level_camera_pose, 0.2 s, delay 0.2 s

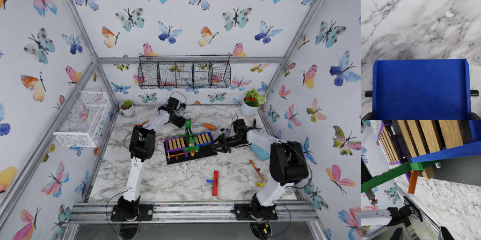R 183 767 424, -86 51 -2, 49 83 -26, 34. L -12 814 647, 31 86 40, 79 0 -61, 82. Camera 881, 0 78 63, 100 0 0
R546692356414551498549583474034 L497703412531586540579500439082

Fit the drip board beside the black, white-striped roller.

R546692356414551498549583474035 L490685400528588539582499443042
